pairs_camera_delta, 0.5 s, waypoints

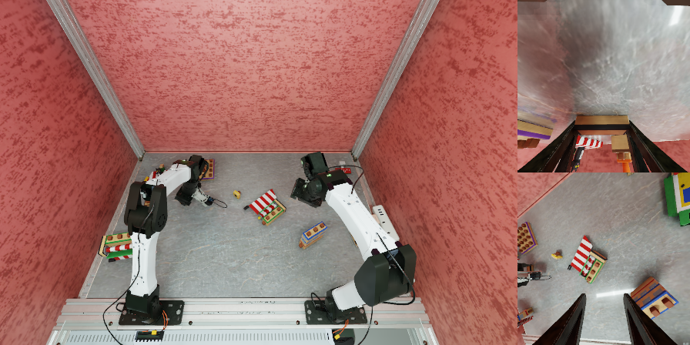R 153 87 836, -16 25 95, 92 40 5, 50. L -324 115 1034, -34 51 79, -33 73 -60, 63. Camera 893, 1 -63 -77

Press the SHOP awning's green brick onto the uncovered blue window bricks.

R: position x=-76 y=+32 z=+78 rotation rx=-31.8 ry=+12.6 rz=+21.5 grip=-6 | L: grip=-13
